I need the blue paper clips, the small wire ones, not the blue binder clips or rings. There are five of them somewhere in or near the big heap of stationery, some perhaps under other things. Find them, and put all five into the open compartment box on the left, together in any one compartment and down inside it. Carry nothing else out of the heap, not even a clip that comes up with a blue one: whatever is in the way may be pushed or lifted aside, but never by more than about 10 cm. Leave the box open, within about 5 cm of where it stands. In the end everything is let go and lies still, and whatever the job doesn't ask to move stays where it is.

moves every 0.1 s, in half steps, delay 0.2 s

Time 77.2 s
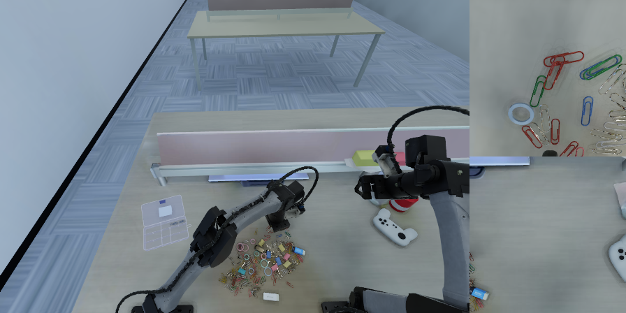C547 R602634341499587548600501500093 L539699340506600504531501405000

L513520475496498505500
L504522486496498505500
L501518492
L503506493
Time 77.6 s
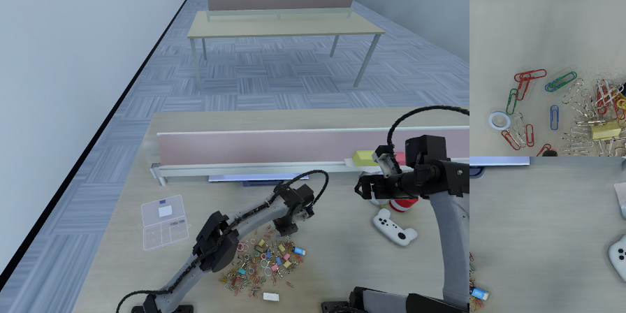C547 R602634341499587548600501500093 L543698335507600504530501404000

L504496495
L504496495
L504494495
L504496495
L504494495
L504494495
L504496495
L504496495
L504496495
L504496495
L502508495499498502518
L502520495498496505518
L500528496497496507513
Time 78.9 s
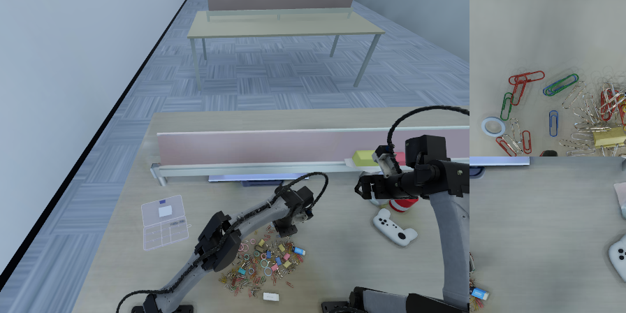C547 R602634341499587548600501500093 L543700335505600503530501405005

L500530496497498507500
L498524495498498505500
L500514496
L502512496499498502500
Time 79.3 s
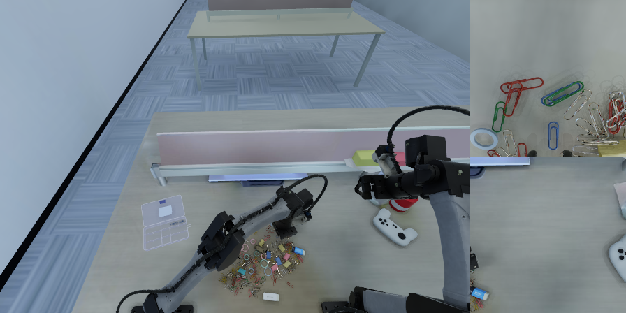C547 R602634341499587548600501500093 L542705335501600500531500405018

L500516496498498504500
L500520496
L502516496
L503508497
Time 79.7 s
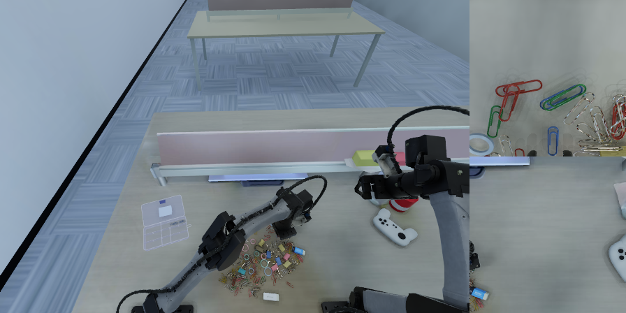C547 R602634341499587548600501500093 L542706335501600499531499405018

L503502497
L503502497
L503502497
L503502497
L503502497
L503502497
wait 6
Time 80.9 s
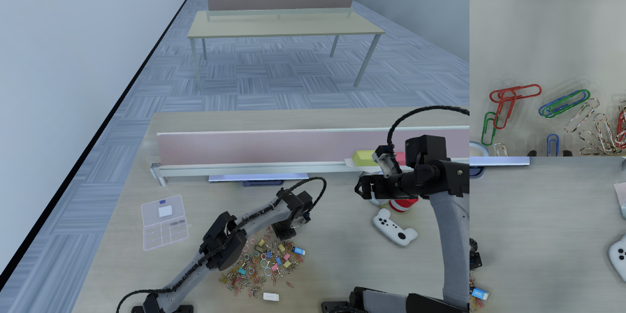C547 R602634341499587548600501500093 L542708334500600499532499405018

hold
hold
hold
hold
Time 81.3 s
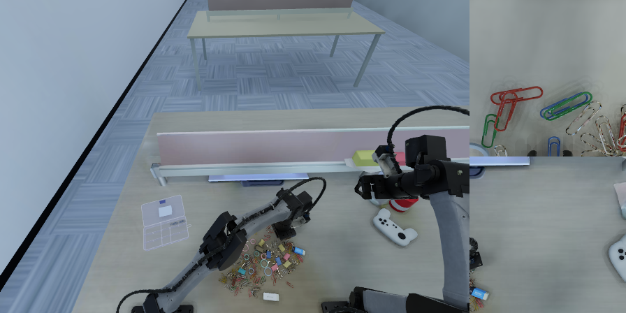C547 R602634341499587548600501500093 L542708335500600499532499405018

hold
L501500498
L502502496499500502500
L499508497
L499512497497500503500
L500512496
L500512496
L500508496
L500508496
L499510497
